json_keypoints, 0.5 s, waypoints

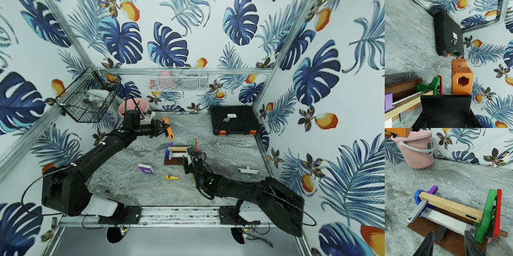R 271 -35 145, 84 42 -34, 42 -90 -6, 38. L 393 86 253, 45 -80 -40, -5 -47 88, 37. Camera -56 -61 808, 63 0 -78, 0 -100 0
{"right": {"points": [169.9, -84.9, 186.5, 258.5, -8.5, 147.0, 283.2, -61.2, 143.6]}, "left": {"points": [338.9, 181.2, 301.2, 391.8, 72.2, 277.8, 394.7, 99.2, 227.8]}}

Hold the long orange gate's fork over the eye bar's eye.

{"right": {"points": [169.8, -85.0, 186.6, 258.5, -8.8, 147.2, 283.0, -61.2, 143.8]}, "left": {"points": [336.6, 181.4, 306.1, 390.8, 80.8, 267.9, 392.2, 90.2, 250.3]}}
